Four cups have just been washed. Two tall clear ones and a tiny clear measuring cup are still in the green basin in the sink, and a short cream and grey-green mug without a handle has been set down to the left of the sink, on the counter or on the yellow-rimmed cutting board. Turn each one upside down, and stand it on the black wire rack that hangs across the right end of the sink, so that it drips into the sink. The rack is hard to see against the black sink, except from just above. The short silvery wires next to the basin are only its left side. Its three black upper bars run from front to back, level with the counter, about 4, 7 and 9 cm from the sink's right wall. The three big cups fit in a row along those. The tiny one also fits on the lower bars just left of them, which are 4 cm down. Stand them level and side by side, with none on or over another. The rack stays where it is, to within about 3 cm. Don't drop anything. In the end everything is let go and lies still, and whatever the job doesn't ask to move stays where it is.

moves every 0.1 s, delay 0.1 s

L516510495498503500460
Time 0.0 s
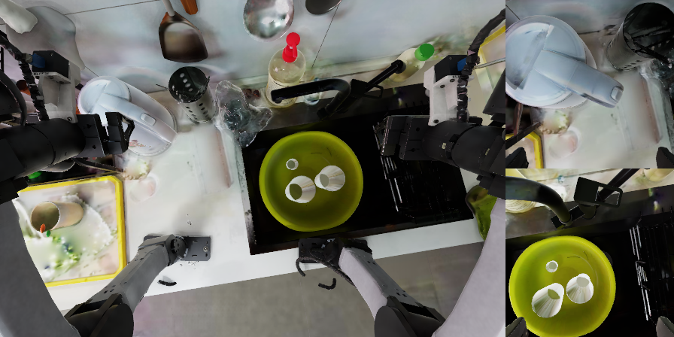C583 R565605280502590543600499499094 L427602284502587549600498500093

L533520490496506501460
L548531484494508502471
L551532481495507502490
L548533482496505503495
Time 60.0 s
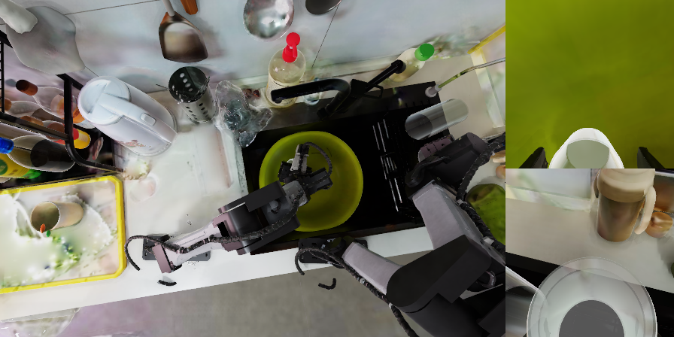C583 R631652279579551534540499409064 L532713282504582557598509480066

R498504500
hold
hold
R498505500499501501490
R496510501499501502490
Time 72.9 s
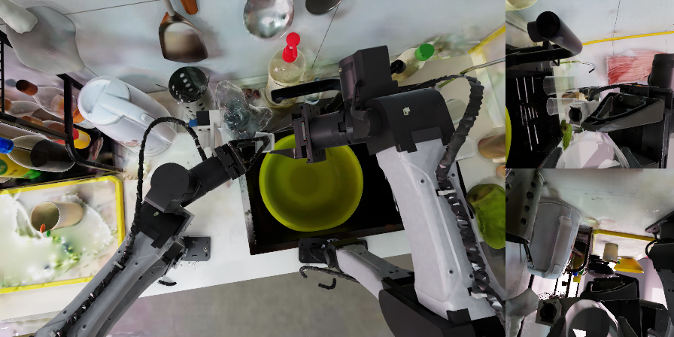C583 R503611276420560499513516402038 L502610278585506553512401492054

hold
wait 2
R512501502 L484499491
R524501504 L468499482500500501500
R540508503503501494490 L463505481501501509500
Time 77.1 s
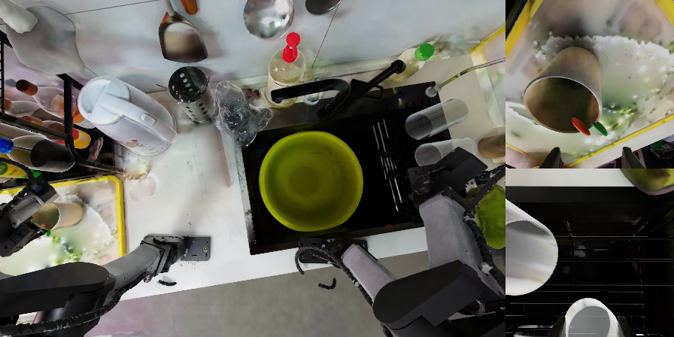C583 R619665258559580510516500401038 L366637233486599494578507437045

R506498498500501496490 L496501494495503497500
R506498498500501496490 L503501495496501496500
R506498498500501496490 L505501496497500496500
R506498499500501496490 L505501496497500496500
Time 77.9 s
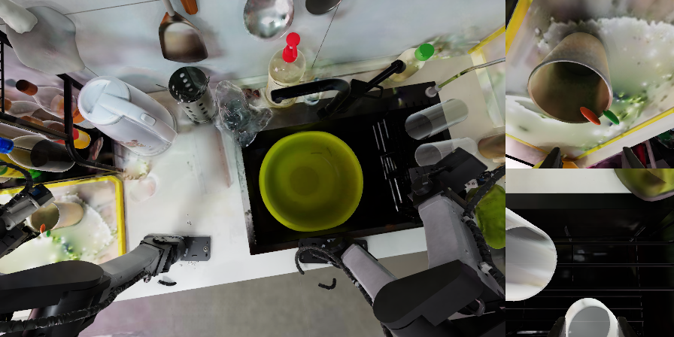C583 R620664258562578509515500401038 L363637232483598491575507434045

L506501497498499495500
L506501497498499495500
L506501496498499495500
L506501496498499495500
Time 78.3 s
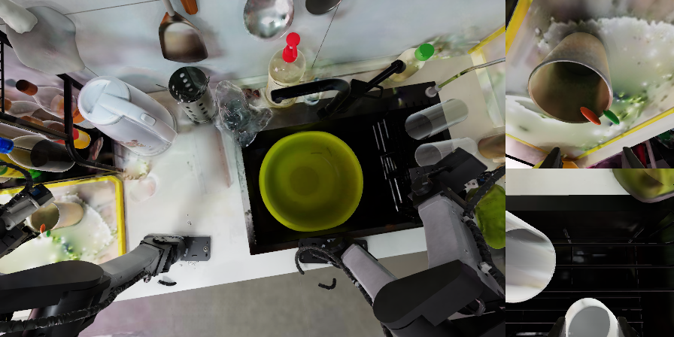C583 R620664258562578509515500401038 L362637232483598491575507434045

L507501496498499495500
L508502497498499495500
L508501497498499495500
L508501497498499495500
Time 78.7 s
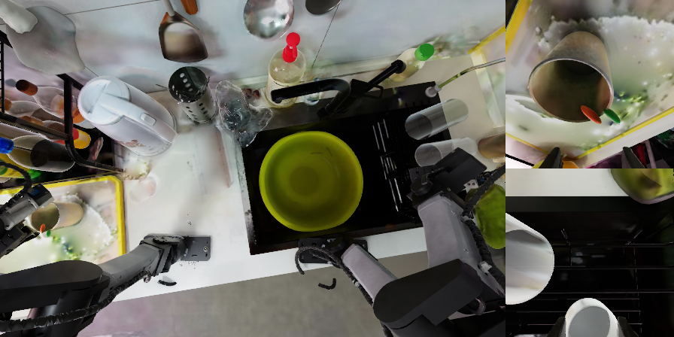C583 R620664258563577509515499401038 L362637232483598491575507434045

R499509503497500498490 L510516498498499495500
R499517505494500496490 L513529499497499494500
R498519506494500495490 L514534499497499494500
R499516506496500495490 L510532500498499496500
R503509505499501494490 L505525501
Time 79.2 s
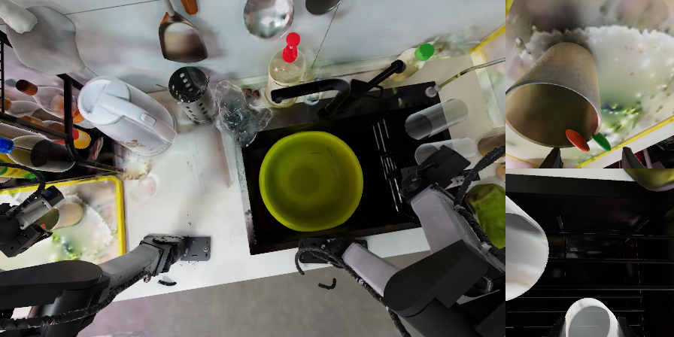C583 R619671258564577504516491402038 L365645231488599490575503434045

R504507505501502495490 L504523501
R503505505501501496490 L504517501
R501505505502501497490 L504515501
R501505505502501498490 L505514501
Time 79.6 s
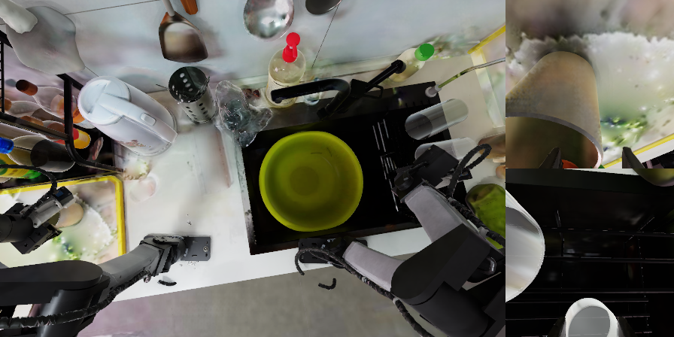C583 R620674258566575502515489402038 L364651231487599490575503434045

R500506504 L507515500499499497500
R500506504 L508514500499499497500
R499504504 L508512500499499497500
R499504504 L508509500499499496500
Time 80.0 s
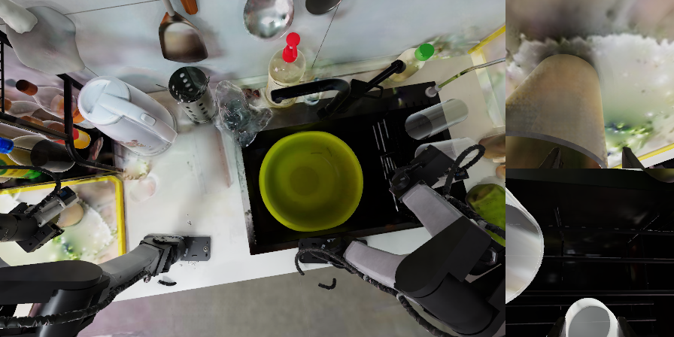C583 R620677259567574502515489402037 L364654231485598490575505434045

R499506504 L508507500498499496500
R499506503 L509506499498499496500
R499504503 L509506499498499496500
R497503502 L509506499498499496500
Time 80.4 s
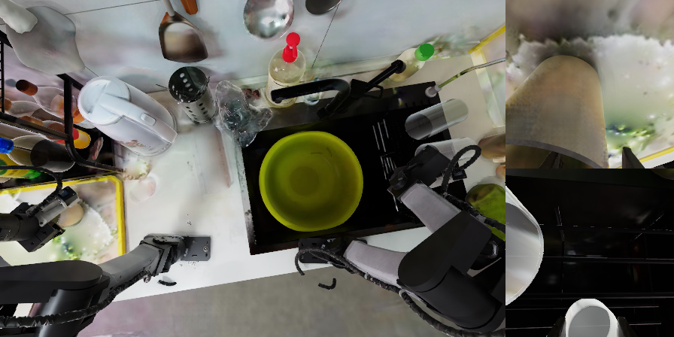C583 R621678259568573502515489402037 L364654231485598491575505434045

R497503502 L509506499498499496500
R496503502 L510506499498499496500
R496503502 L510506499498499495500
R496503502 L510506499498499495500
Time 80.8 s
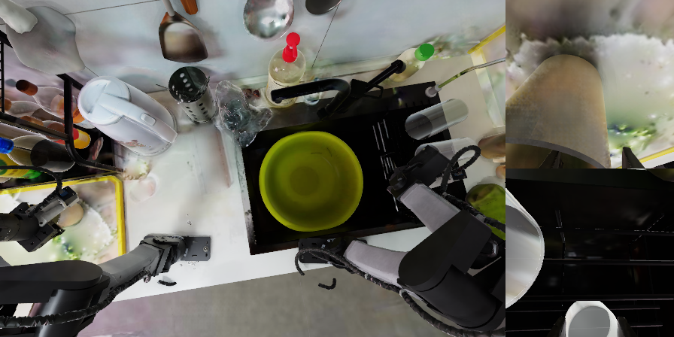C583 R621678259568573502515489402037 L363654231484598491575506434045

R496503502 L510506499498499495500
R496503502 L510506499498499495500
R496503501 L510506499498499495500
R497503501 L510506499498499495500
R497503500 L509505498498499496500
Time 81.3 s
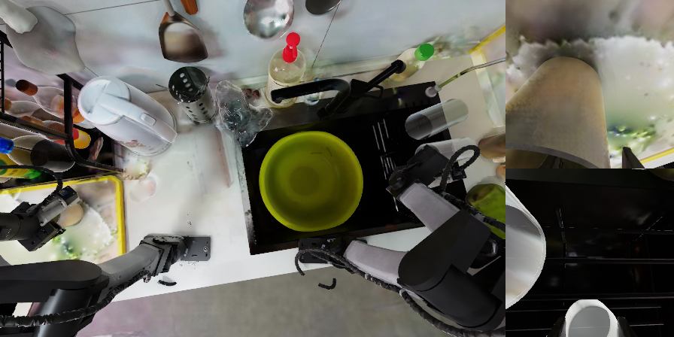C583 R621678260569573502514490401037 L364655231485598490575505434045

R497503500 L507503498499499497500
R497503500 L506502498
R497503500 L505502498
R497503500 L505502498
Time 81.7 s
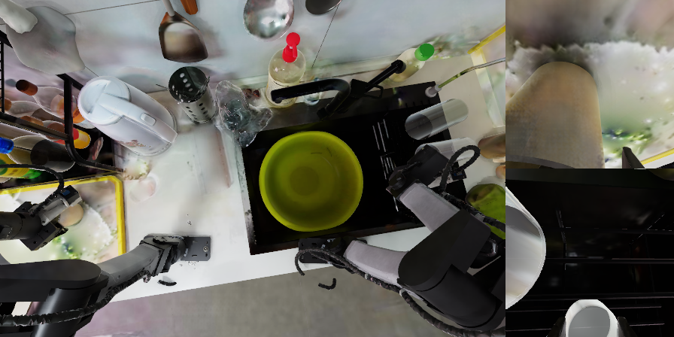C583 R621678260569573502514490401037 L365655231487599490575503434045

R497503500 L505502498
R497503500 L505502498
R497503500 L504501498
R497503500 L504501499
R497503500 L502500499
R498503500
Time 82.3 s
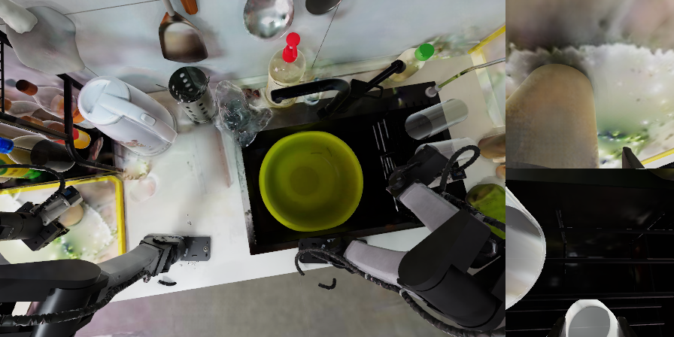C583 R621678260569573502513490401037 L366656231488599489576502435045

R498503500
R498503500
R498503500500499501515 L501500499500500500460
R498503500500499501515 L501500500500500500460
R498502499499499501514 L501500500500500500479
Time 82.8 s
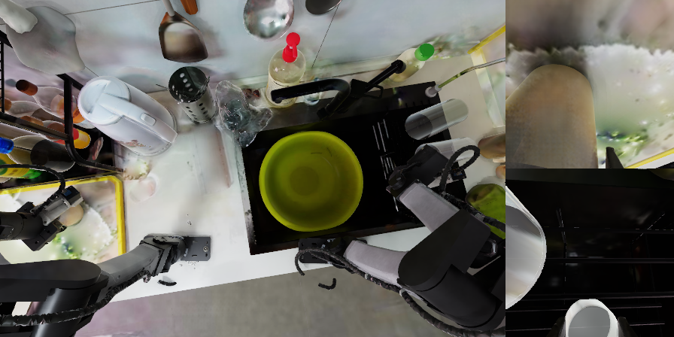C583 R620679260568573503514490401044 L366656231488599489576502435015

R503496501 L500500500500500500493
R504494501 L500500500500500500493
R504494501 L500500500500500500493
R498483501
R492472502
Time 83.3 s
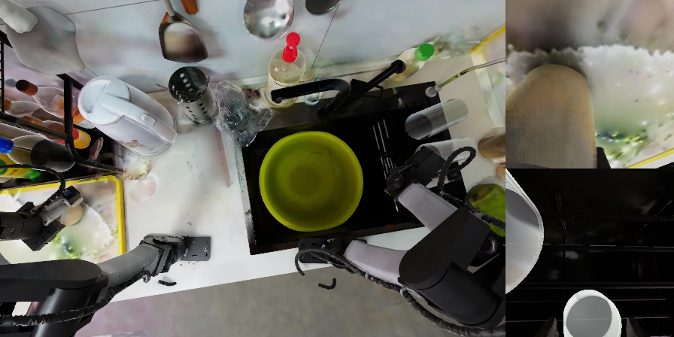C583 R619680259567575503515490402051 L366656231489599489576502435008

R483460502500500500500 L500486500
R480452502502501502500 L500473500
R477455503503501508500 L512461501502500497493
R473464502503501515500 L520452504505501496493
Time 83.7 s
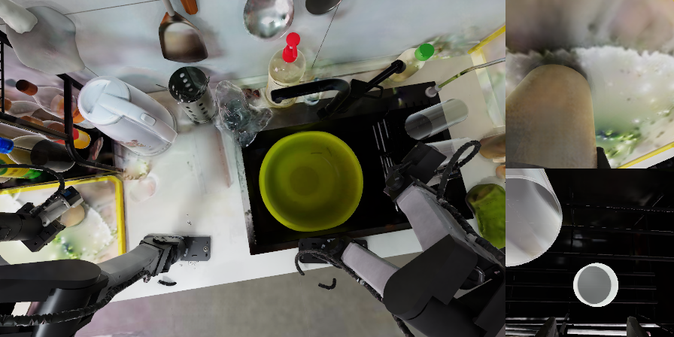C583 R611672260563577505518491402051 L367653230492599488576499435008

R466474499502500520540 L543462507508501491493
R461478496502500524540 L563472508511502486493
R457477496502500525523 L576481511514501482493
R456475497503500525500 L582489512515500479493
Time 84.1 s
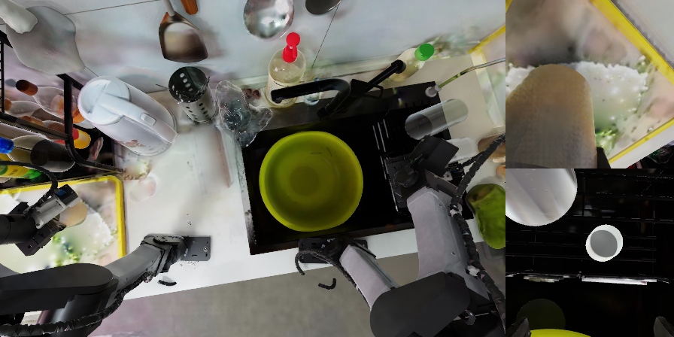C583 R601665260546589506520497402091 L378645232500600494575496434008

R454473498503500525500 L582494517516499478493
R452473497502500525500 L580494522517499478493
R451471497502500525500 L578494527517498479493
R451470498502500525500 L577494530518497479493
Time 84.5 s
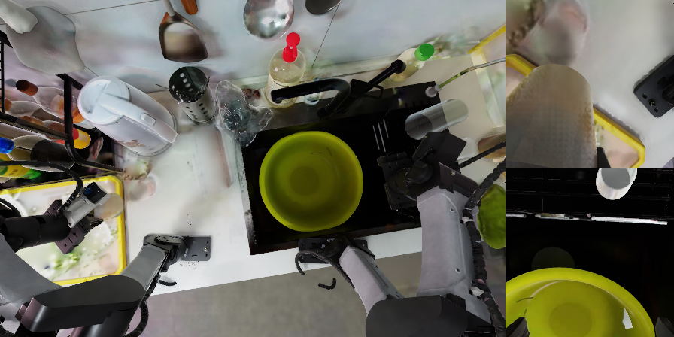C583 R587660260520598507520503402093 L402645237521598505572488432008

R450469499502500525500 L577494532517497478493
R450468499502500525500 L577494533516496476493
R449467501502500525500 L576493534515497475493
R450467502501500525500 L575493534514497474493
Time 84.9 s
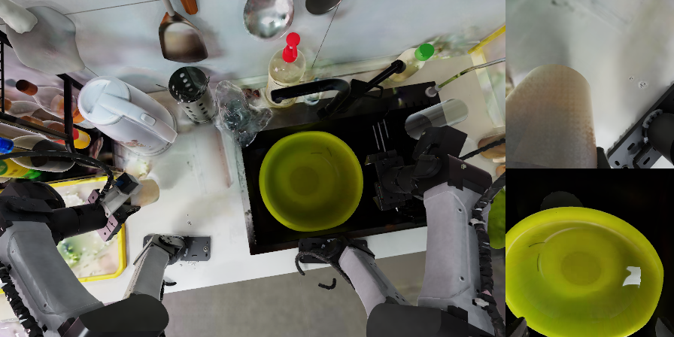C583 R572654260494600506519507402093 L425646245539591515567483428008

R450466505501499525500 L573490535514498474493
R450466506501499526500 L572487536514498473493
R450466507501499527500 L572482535513499472493
R451464508501499527500 L572477534513500470493
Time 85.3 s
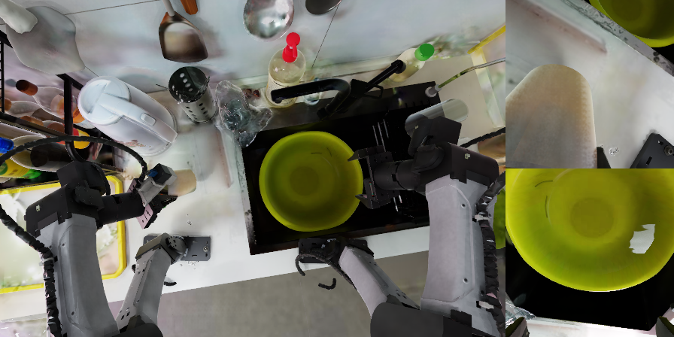C583 R557646261469595505519511402093 L448648251558580517558473423008

R451462510501500527500 L570468531513502469493
R451460512501500527500 L568461529513503468493
R451459513501500527500 L565452525514505467493
R452457513501500528500 L563445522515507467494
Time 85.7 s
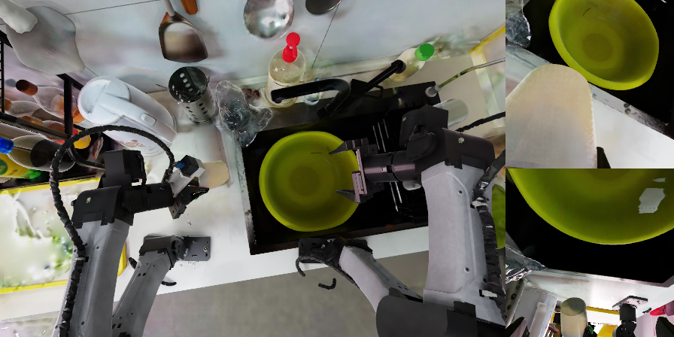C583 R542638264445584502517514402093 L468645256575565515547465419008

R453456513501500528500 L555440517515509468494
R455454512502501528500 L549437513515510470493
R459455511502501526500 L539439510515510473494
R464456509501501525500 L532442506516510476494
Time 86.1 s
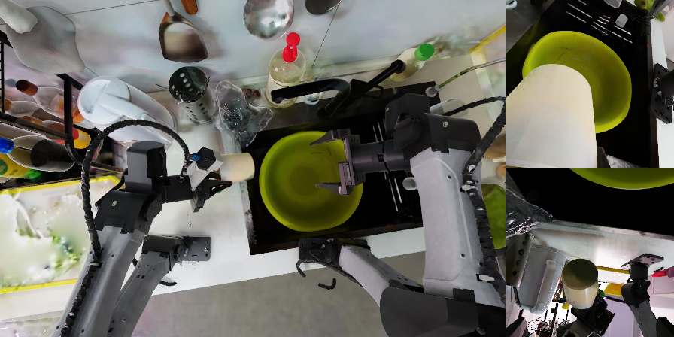C583 R528629268425567500515516402093 L483636259587547513535459416008

R471460508501501521500 L525447503516509479494
R476464507501501518500 L520451501516509482493
R482468505502501515500 L514458500515507485494
R485471504502500513500 L510464500514507488494
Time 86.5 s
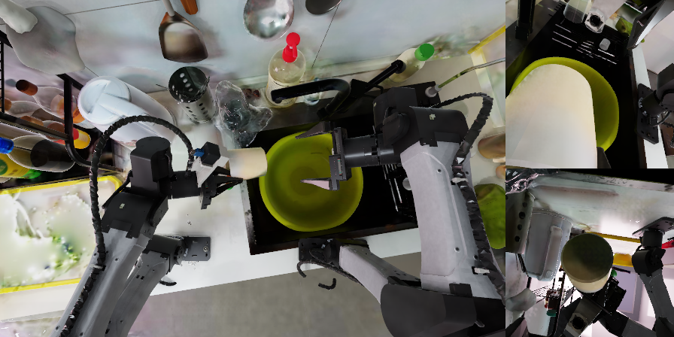C583 R519622269414551498512516402093 L489629260593536511527458413008

R491477503503500509500 L507468500514506489494
R495481502503500506500 L506471499514506491494
R498484501503501504500 L506472499515506491494
R499486501503501503500 L506473499515506491494
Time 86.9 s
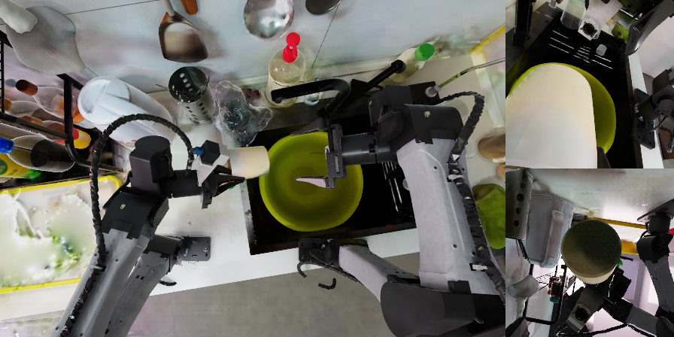C583 R516619270411545497511516402093 L490628260594533511526457413008

R500486501503501502500 L506473499515506491494
R500487501504500502500 L505472499515506492493
R500487501504500502500 L505472499515506492494
R500487501504500502500 L505472499515506492494
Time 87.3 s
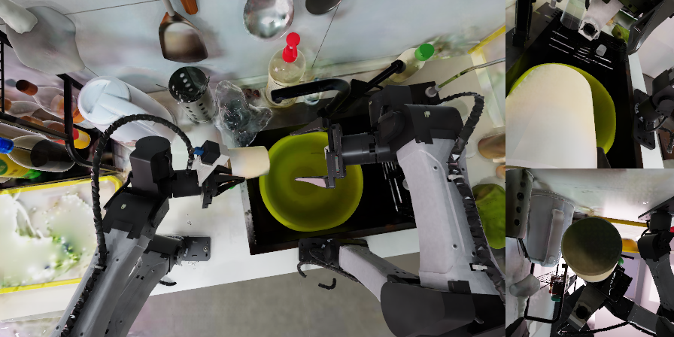C583 R516618270410544498510515402093 L490628260594533511526457413008

R500487501504500501500 L505472499515506492494
R500487501504500501500 L505472499515506492494
R500487501504500501500 L505472499515506492493
R500488501504500501500 L505474500514505492494
R500488501504500501500 L504478501512504494494
R500489500503500501500 L503484503509503496494
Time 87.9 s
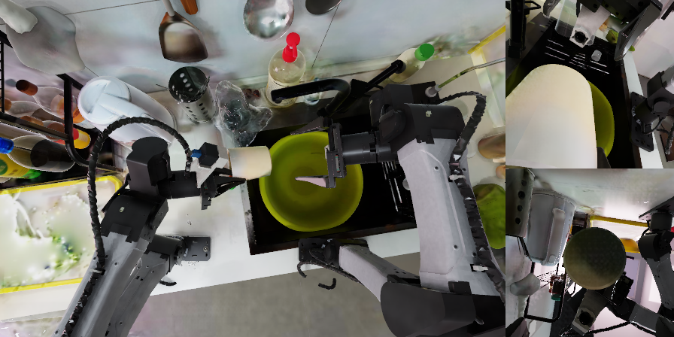C583 R516618270410544498510516402093 L491624259595528510521461410008

R500491499 L502489503507501498493
R500491499 L502490504507501498494
R500491500503500501500 L502490505506501498494
R500491500503500501500 L501490505506500498494
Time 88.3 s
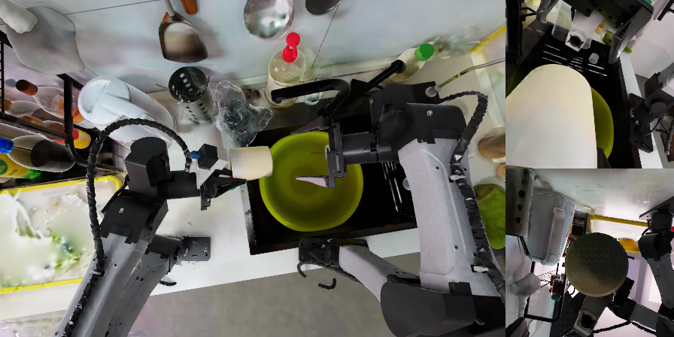C583 R516617270410544498510516402093 L491623259596527509519462409008

R500491500503500501500 L501490505506500498493
R500491500503500501500 L501491505506500499493
R500491500503500501500 L501491505506500499493
R500493500503500501500 L501491505506500499494
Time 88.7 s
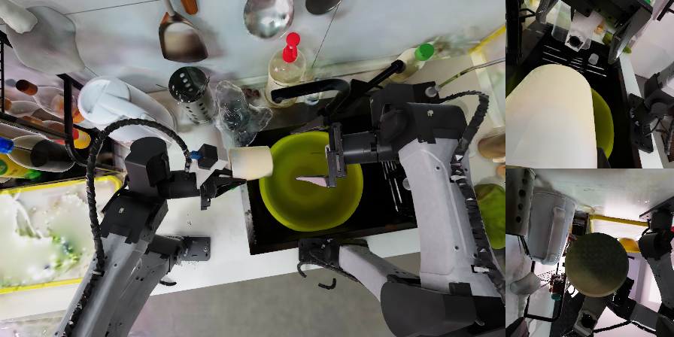C583 R516617271410544498510517402093 L491623259596527509519463409008

R500495499 L501491505506500499494
R500497499 L501491505506500499494
R500497499 L501491505506500499493
R500497499 L501492504505500499494
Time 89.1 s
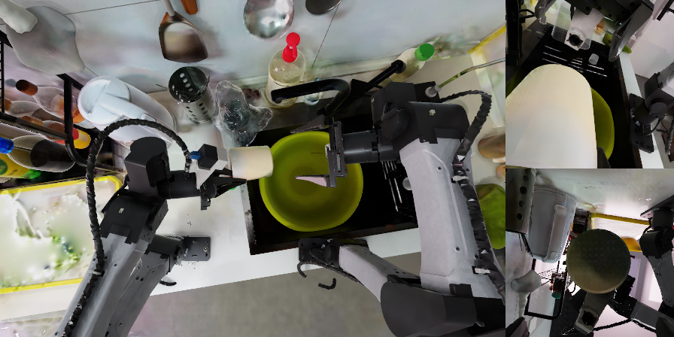C583 R516616271410544498510517402093 L491623259596527509519464409008

R500497499 L501493504504500499494
R500497499 L501497503
R500497499 L500498502
R500497499
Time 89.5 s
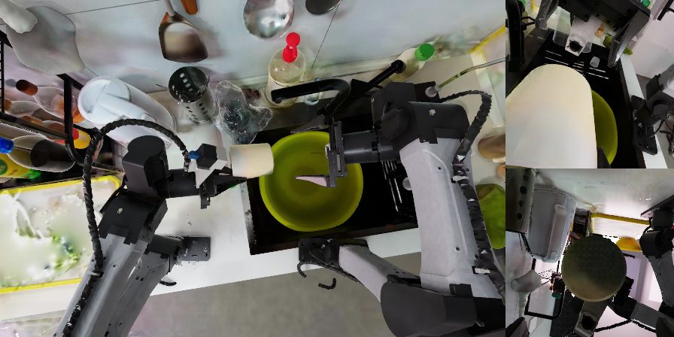C583 R516616271410543498510517402093 L492621260596526510519467408008

R500498499
hold
hold
hold
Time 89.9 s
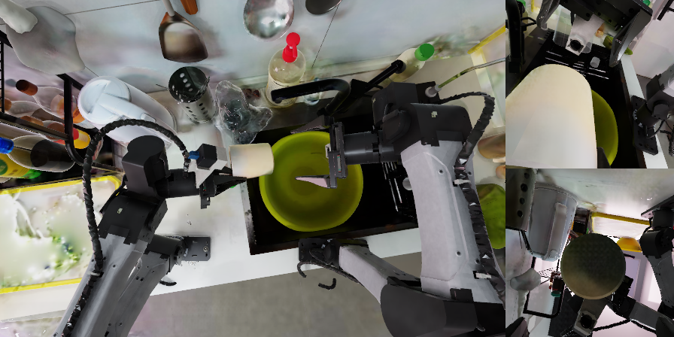C583 R516615270410543499510519402093 L492621260596525510518467407008

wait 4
R495503501500499501500
R489506501500498502500
R482510501500497503500
R479514500498497504500
R480514501498498503500
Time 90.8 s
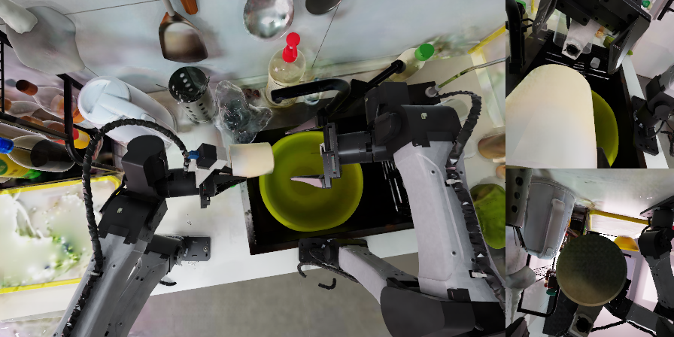C583 R512616270409542496513520403093 L492621260596525510518467407008

R482512502
R483511503
R483510503
R484510505
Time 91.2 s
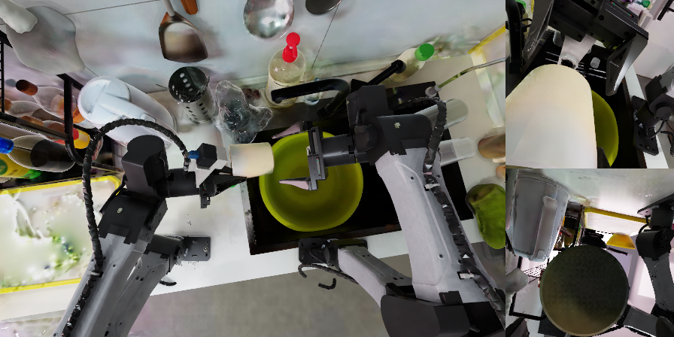C583 R506619269409540493516520403093 L492621260596525510518467407008

R484510506
R486510506
R487509505
R491507505
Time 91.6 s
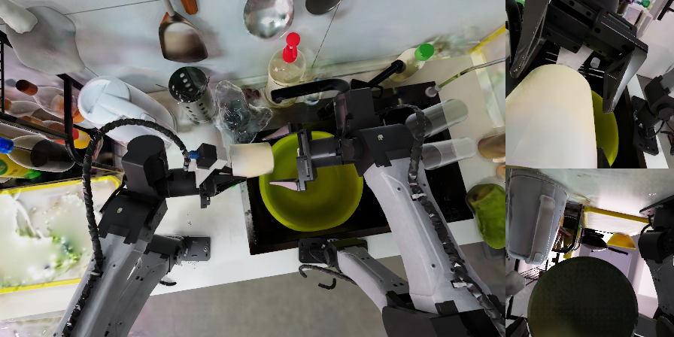C583 R501621268408539493516520403093 L492621260596525510518467407008

R492507505
R493508505
R494509503
R494509503
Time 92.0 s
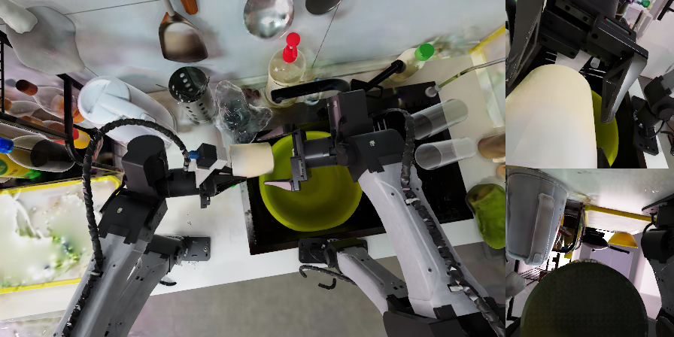C583 R499622268408538493515519403093 L492621260596525510518467407008

R494509503
R493509503
R494510504
R496509504
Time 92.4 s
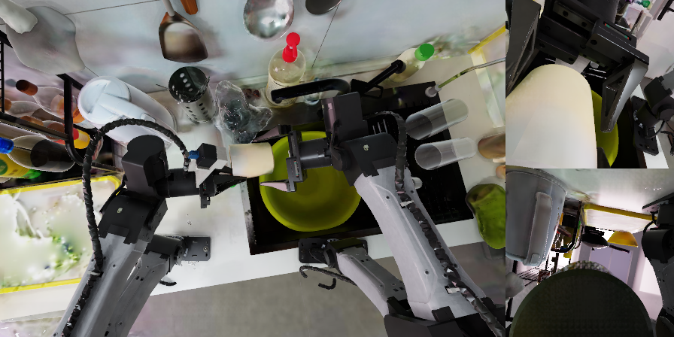C583 R497622268408538493515518403093 L492621260596525510518467407008

R499509505500502498500
R500508504500502498460
R500509504500502498460
R500509502499502498460
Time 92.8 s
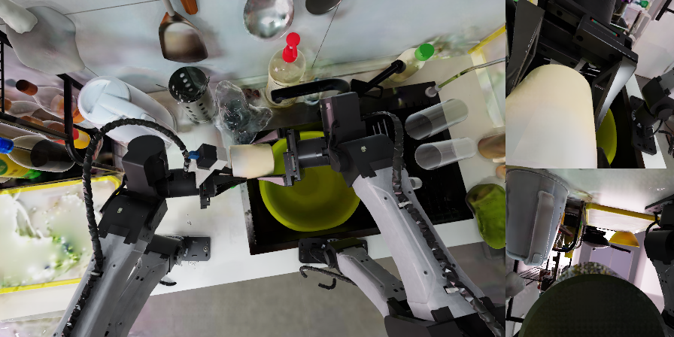C583 R496622269407537494515520403074 L492621260596525509518467407008

R500509501499502498460
R500509501499502498460
R500509501498502498460
R500509501498501498490
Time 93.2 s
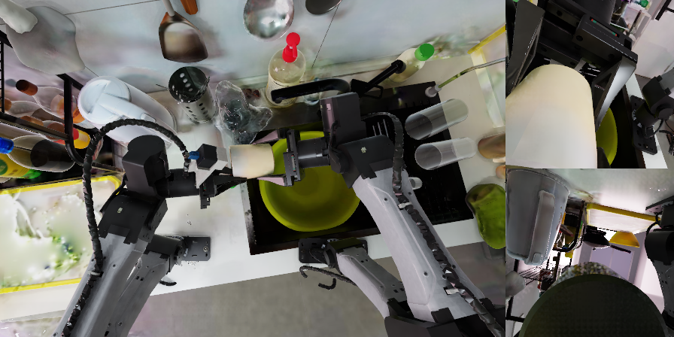C583 R496622269407537494514520403074 L492621260596525509517467407008

R500509501498501498490
R500509501498501498490
R500509501498502498490
R500509501498502498490
R500509501498501498490
R500509501498501498490
R500508501498501497490
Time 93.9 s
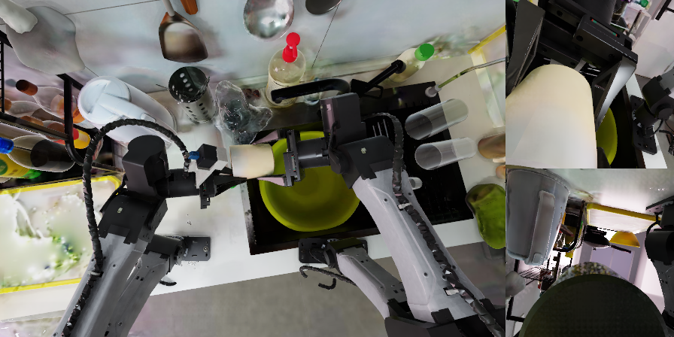C583 R496622269407537494514520403074 L492621260596525509517467407008

R500509501498501497490
R500509501498501498490
R500508501498501498490
R500508501498501498490
R500509501498501497490
R500509501498501497490 L500500501500499500518
R500508501498501498490 L500500501500499500518
R500508501498501498490 L500500500500500500514
R500507501 L499505497
R500507501 L499505497
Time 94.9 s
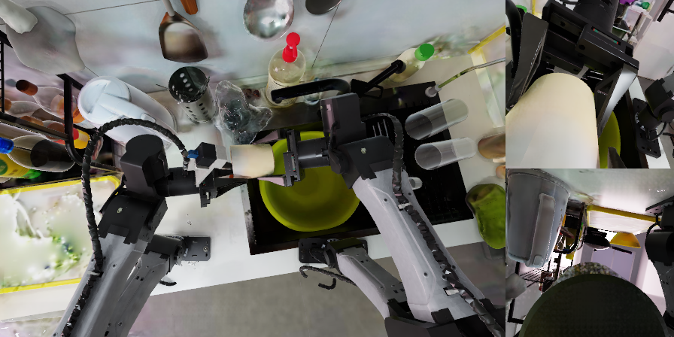C583 R496623269408538494514519403074 L492620261596524511518469407025

R500507501 L499505497
R500507501 L500505497
R500507501 L500505496
R500507501 L500505496
R500506501 L499505497
R500506500 L499504497
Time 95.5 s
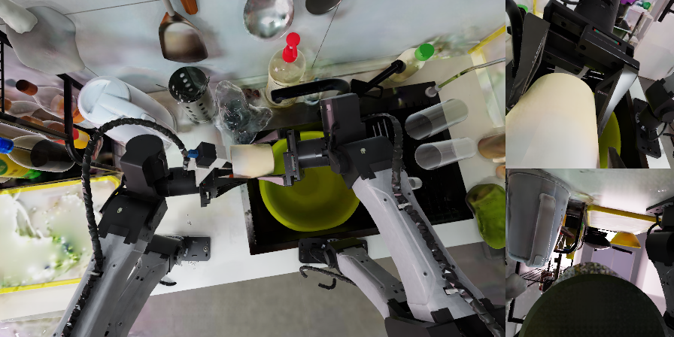C583 R496623269408538495514519403074 L492620261596524511519469407025

R500505500 L499504496
R500505500 L500504495
R500505500 L500504495
R500505500 L500504495
R500505500 L500504495
R500505500 L500504495
R500505500 L500504495
R500504500 L499503496
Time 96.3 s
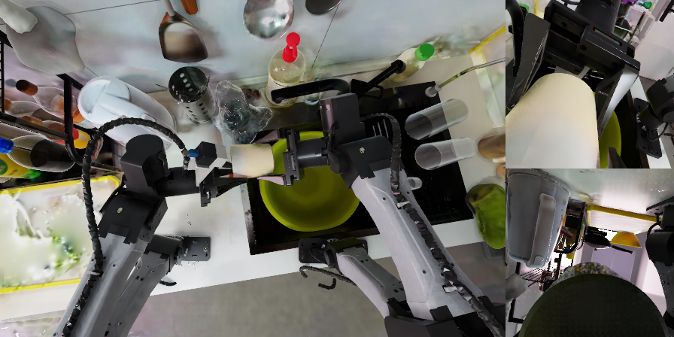C583 R496623269407537494514519403074 L492620261596525512519469407025

R501504500 L499503496
R501503500 L500503495
R500503500 L500502494
R501503500 L500502495
R501503500 L500502495
R501503500 L500502495
R501503500 L500502495
R501503500 L500502495
R500503500 L500502495
R500503500 L500502495
R500502500 L500502495
R500502500 L500502495
R512504501 L499502496
R523506503 L499502496
R533506505501500498490 L500502495
R539502506503501498490 L501501494
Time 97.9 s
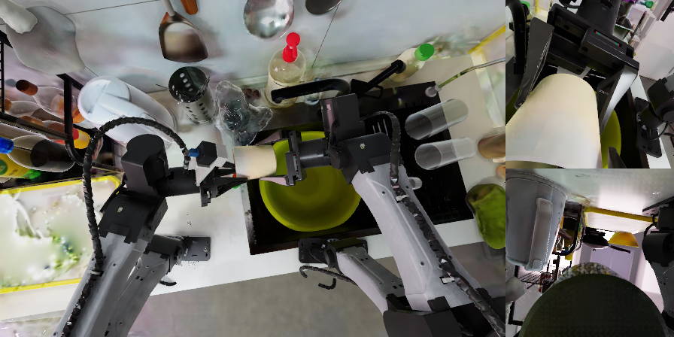C583 R499626269408538493514516402074 L492621262596526512520468408025

R548503503507501492490 L501500493499503499500
R554503498509501488490 L500502493498502500500
R557501491510501484490 L499507492495502501500
R558501486510500481490 L498510491494502501500
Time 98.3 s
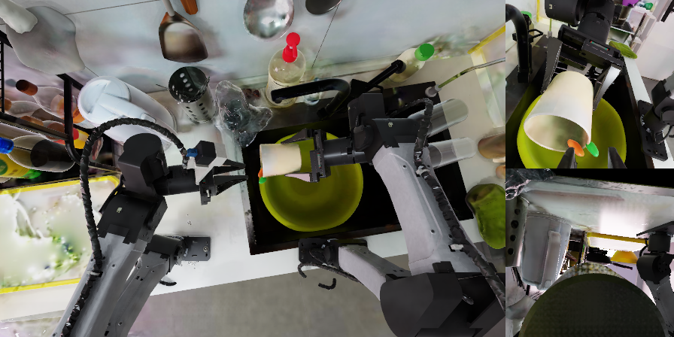C583 R515633271413550497511515402074 L492618262596524513519472406025

R558501482509499479490 L498510491493502501500
R559499481509498477490 L498511491493502502500
R561495481510498476490 L499512491493501502500
R563493482510497476490 L499512491493501502500
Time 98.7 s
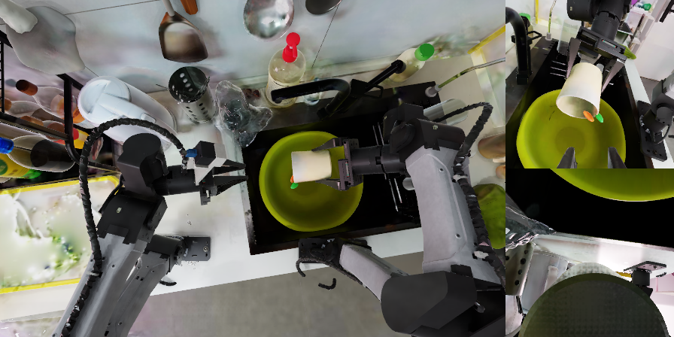C583 R535639268427569502513517402074 L492618262597523512519473406025

R565490484510497475490 L498512491493501502500
R567489486510497475490 L498513492493501502500
R568486487510497474490 L498513492492501502500
R569485487509497474490 L498514491492501502500
